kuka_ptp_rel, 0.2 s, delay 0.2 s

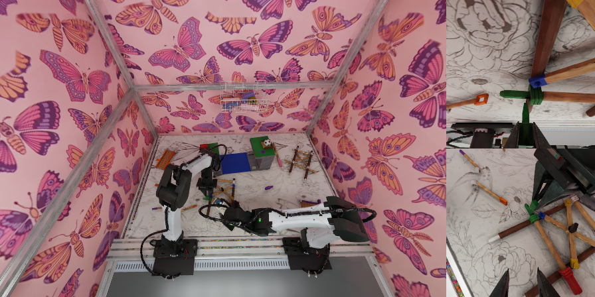R joints 81 88 51 -10 24 14, 130 81 118, 49 56 -66, 81 -58 10, 28. L joints -27 113 82 -81 8 -19, 234 161 64, -40 3 -91, -10 -100 1, 13. Camera -121 73 886, 64 0 -77, -2 -100 -1

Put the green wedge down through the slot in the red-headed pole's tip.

R: GRIP(29.6)
L: PTP_REL {A1 -0.17, A2 1.20, A3 1.50, A4 -0.30, A5 0.07, A6 -0.13}
L: GRIP(0.0)
